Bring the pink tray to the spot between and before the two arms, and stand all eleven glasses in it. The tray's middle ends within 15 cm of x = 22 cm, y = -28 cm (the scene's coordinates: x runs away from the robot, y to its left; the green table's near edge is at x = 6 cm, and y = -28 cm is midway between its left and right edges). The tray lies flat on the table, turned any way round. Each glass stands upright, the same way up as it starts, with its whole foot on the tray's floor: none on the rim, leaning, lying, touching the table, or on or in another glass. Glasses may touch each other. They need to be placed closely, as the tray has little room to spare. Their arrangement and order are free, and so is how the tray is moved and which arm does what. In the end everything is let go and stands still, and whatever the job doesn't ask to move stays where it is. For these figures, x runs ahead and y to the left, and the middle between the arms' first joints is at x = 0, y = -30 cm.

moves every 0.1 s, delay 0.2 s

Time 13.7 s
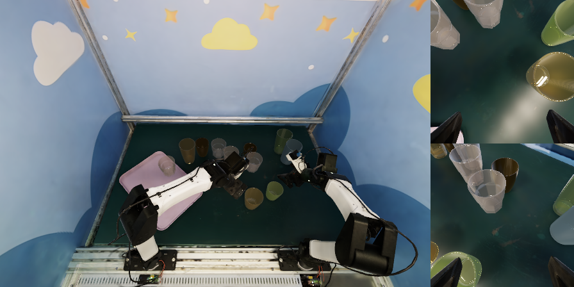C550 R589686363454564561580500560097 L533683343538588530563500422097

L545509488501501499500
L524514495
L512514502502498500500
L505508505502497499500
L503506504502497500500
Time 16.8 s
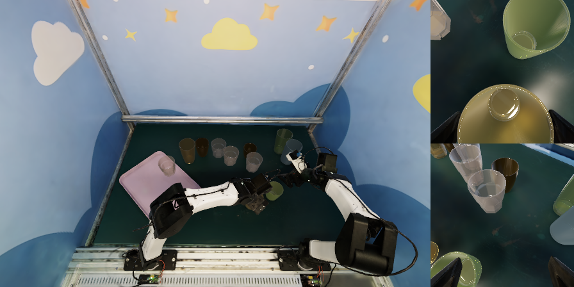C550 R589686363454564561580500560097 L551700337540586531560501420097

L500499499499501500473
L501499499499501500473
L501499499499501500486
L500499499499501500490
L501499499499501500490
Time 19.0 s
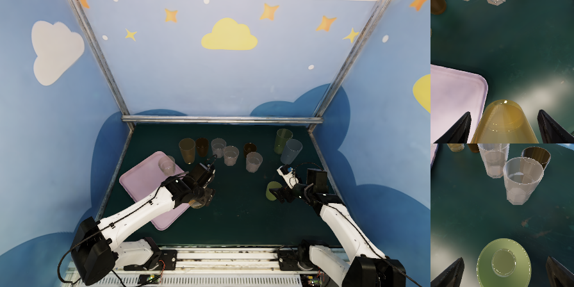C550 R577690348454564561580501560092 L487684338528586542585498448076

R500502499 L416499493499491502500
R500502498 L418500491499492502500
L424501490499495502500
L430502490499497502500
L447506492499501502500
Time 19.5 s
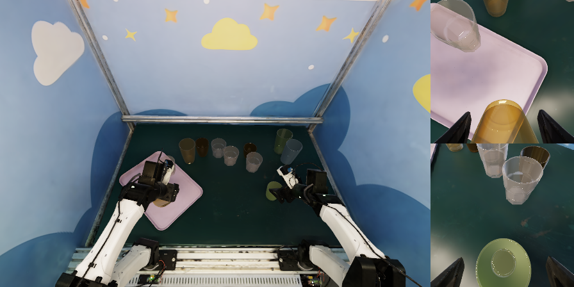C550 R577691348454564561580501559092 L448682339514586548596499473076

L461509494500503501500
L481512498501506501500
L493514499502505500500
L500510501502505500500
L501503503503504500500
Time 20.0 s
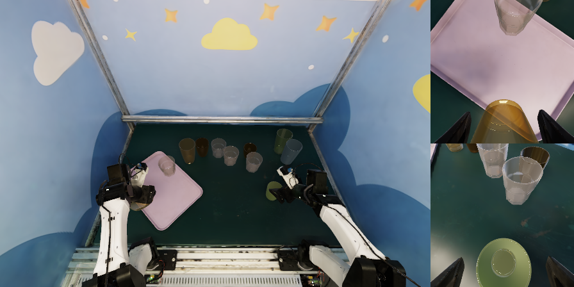C550 R577690348454564562580500559092 L431686337510588546598499480076

L500498505504502501500
L500498504504502501500
L499498503503501501500
L500499503503501500500
L500499502
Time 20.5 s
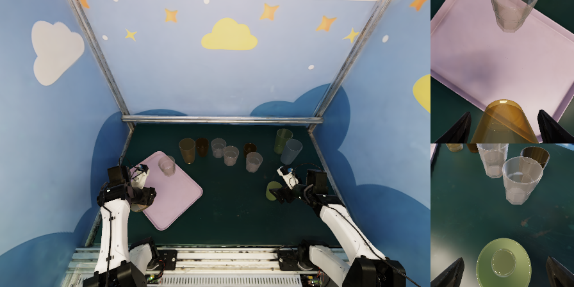C550 R577690348454564562580500559092 L431688337512588546597499477076

hold
hold
hold
hold
hold
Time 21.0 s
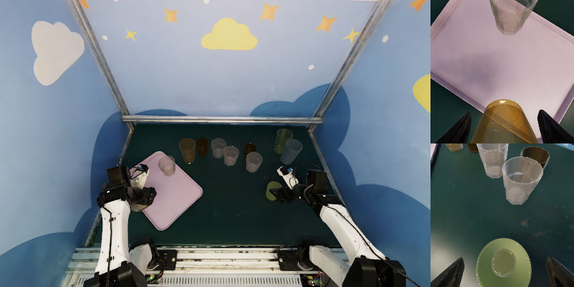C550 R577690348454564562580500559092 L431687338512587548597500476076

hold
L501503504
L502506509
L502511514493500501500
L502515518486499503500
L500517516476498505500
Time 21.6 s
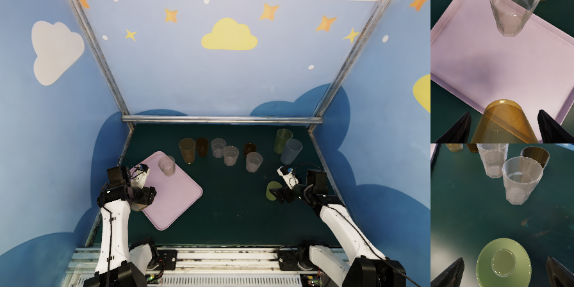C550 R577690348454564562580500559092 L432689339513587548597499475076

L496513513471496508500
L494509505471495509500
L494511495471495509500
L494508487478495507500
L495504485485496506500
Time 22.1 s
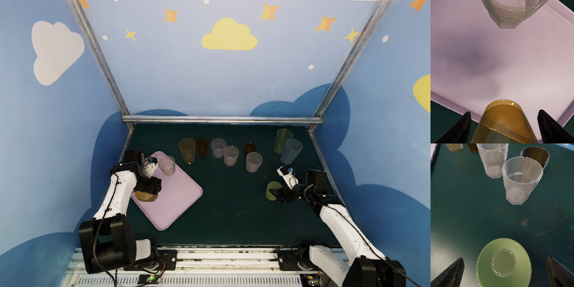C550 R577690348454564562580500559092 L433696346509598518596496474076

L496499486491497504500
L497498490493498503500
L498498492494498503500
L498497493495498503500
L498499494496498502500
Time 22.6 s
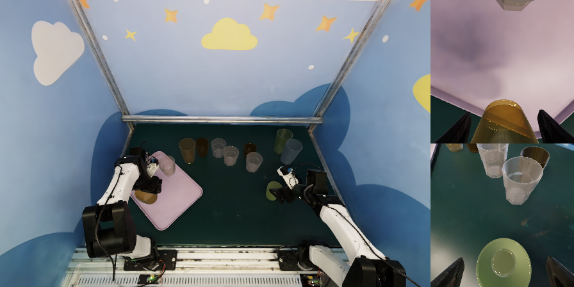C550 R577690348454564562580500559092 L432698344506599509597497476076

L499500495496499501500
L499501497
hold
hold
hold
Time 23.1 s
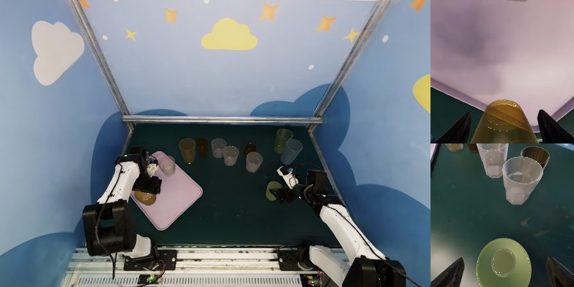C550 R577690348454564562580500559092 L432697343504600505597497478076

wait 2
R499509500 L501509501
R499517500 L501516501
R499521501 L501522501
R499517504 L501525499
R499511507503499500500 L500522500
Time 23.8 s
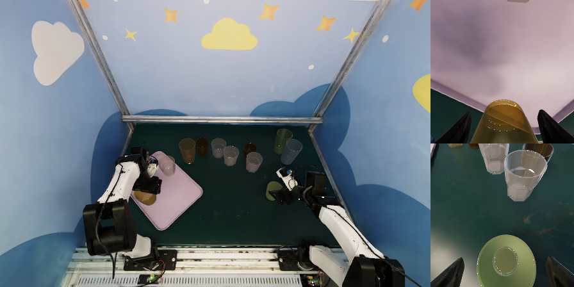C550 R577694346454565560580501560092 L432699343504600506597498478076

R500507508504499500500 L500518501
R500506507503499500500 L500516501
R499506506503499501500 L501515500
R499506505 L501515499
R499507505 L501516499
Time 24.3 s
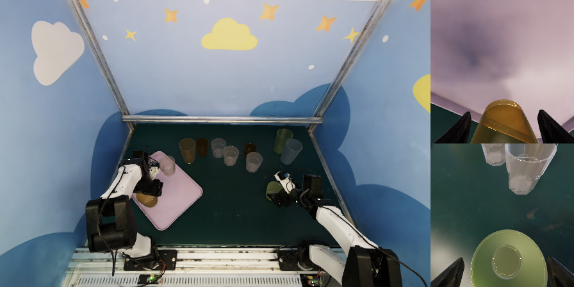C550 R577700347454565560580502560092 L432705343504600506597498478076

R499503504 L501513498
R499500505 L501510498
R499498504 L501507498
R499498504 L501507497
R499499503 L501507496
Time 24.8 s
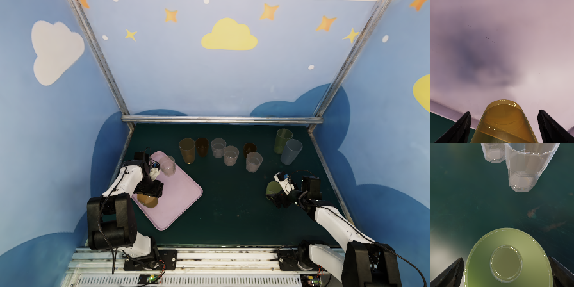C550 R577702347454565561580501560092 L432707344504600506597498477076

R499499502 L501506496
R499499502 L501503498
hold
hold
hold
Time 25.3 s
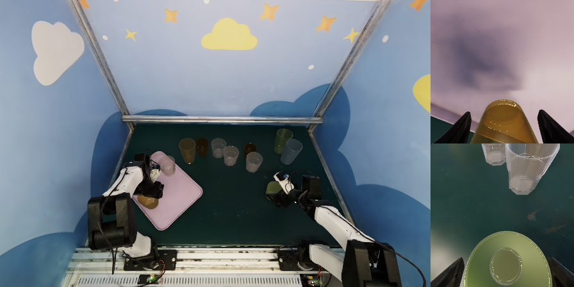C550 R576702348453564561579501561092 L432709343504600505597498478076

hold
hold
R500500500500501500469 L500500500500500501518
R500500500500501500469 L500500500500500501518
R500500500500500500484 L500500500500500501512
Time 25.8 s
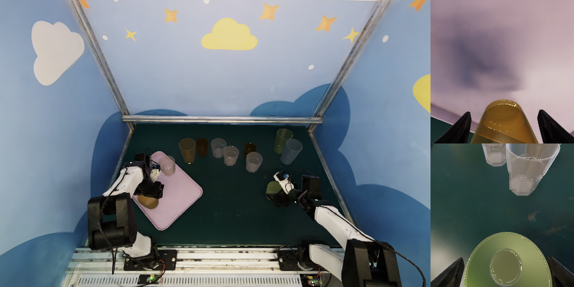C550 R576702348452563561579501561077 L432709343504600506597498478082

R500500500500500499489
R500500500500500499489
R500500500500500500489
R501492500 L499495500
R501484500 L500490500
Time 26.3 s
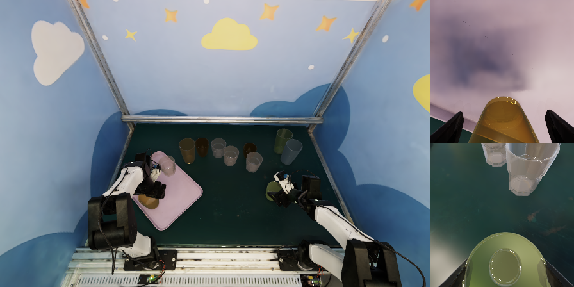C550 R576702348452563561579501561073 L432709343503600505597498478093

R492470501 L500476501
R484456504 L500462502
R460457508 L498443509506502499500
R442466509498502500490 L498432512511504498500
R427482510496505500490 L496431518513506497500
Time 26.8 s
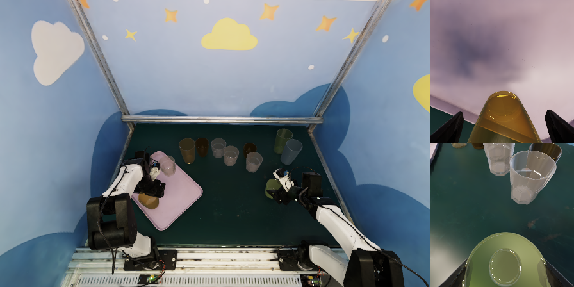C550 R572693349451562561578499563073 L432704344503600505597498478093

R426488518497510500490 L495436524514507496500
R425487526500513501490 L493447535514508495500
R423480532504514502490 L492457544514509495500
R420473535507513504490 L490469554514510494505
R417471535508512505490 L489475561515510494505
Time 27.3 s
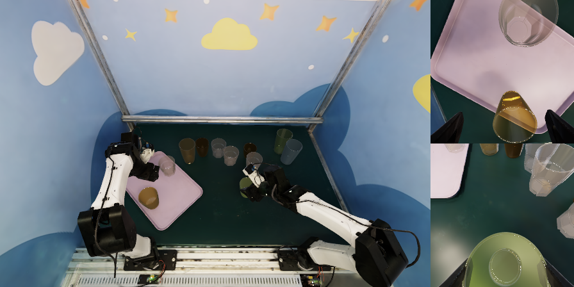C550 R539692348449569551573502569073 L429679356505597524596502473093

R416473532507511505490 L490477559516510494500
R416475530506510505490 L491477557517510495500
R416477527505509505490 L494483547516509496500
R418480524504509503490 L495489539515508497500
R421484521503508501490 L497496527513506497500
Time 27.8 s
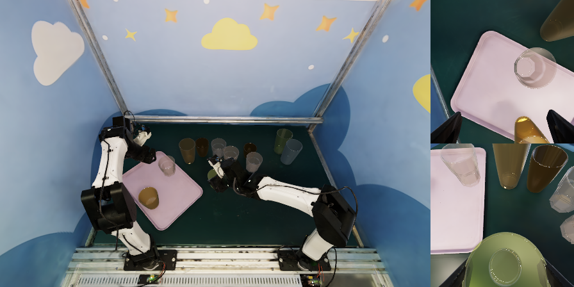C550 R499686359450566556575501566073 L425673378514592536594499465097

R424486518502507500490 L498498521512505498500
R440494514501506499490 L498497515510504499500
R454501512500506498490 L499495511508503499500
R477510508500506497490 L499490510507503499500
R490514506500506497490 L499490508506503499500
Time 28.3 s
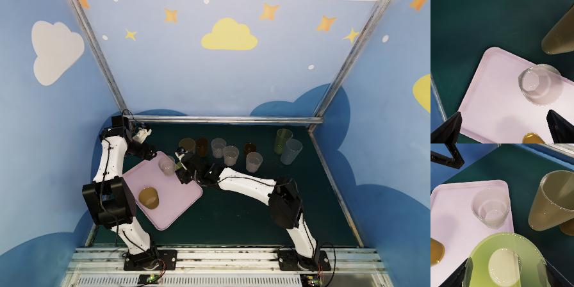C550 R468683366449563559577503564073 L424676383517590541593499463097

R500510503501505498490 L499491507506503499500
R500501504502504500490 L498491507506503500500
R499495504503504501490 L499491506505502500500
R499494503503503501490 L500493505504501500500
R499494503503503501490 L500494503
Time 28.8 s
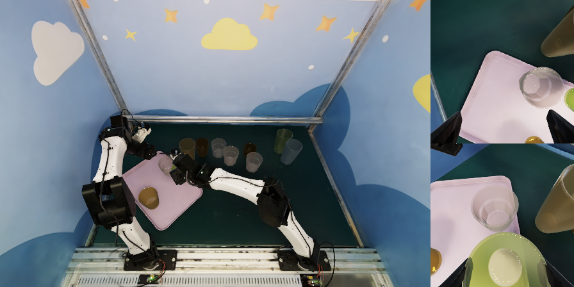C550 R464688367452566558578501563073 L424675384519588544592500461097

R498495503502503501490 L500495502
R498495503502503501490 L500495501
R498495503 L500496500
R498495503 L500496500
R498496502 L499496500
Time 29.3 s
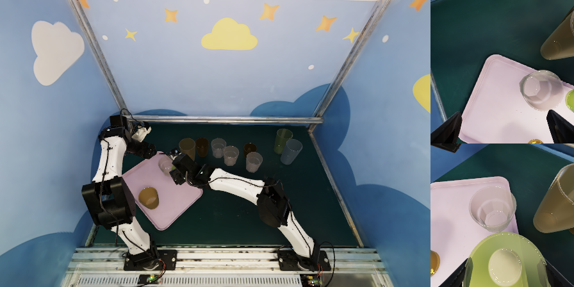C550 R464688367454565560580500561073 L424674385519587545592500460097

R498498501 L500496500
L500496500
L500497499
L500497499
L500498499
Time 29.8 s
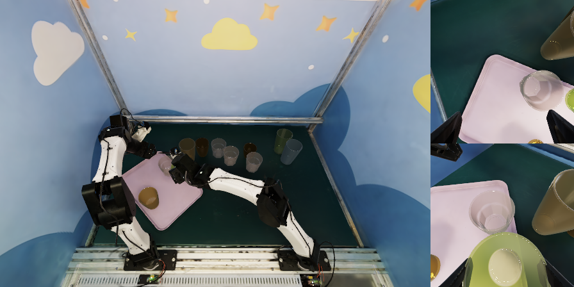C550 R464687368454564561580501560073 L424674385519587546592501460097

hold
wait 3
R499511498
R498520497
R498527497
R499527497
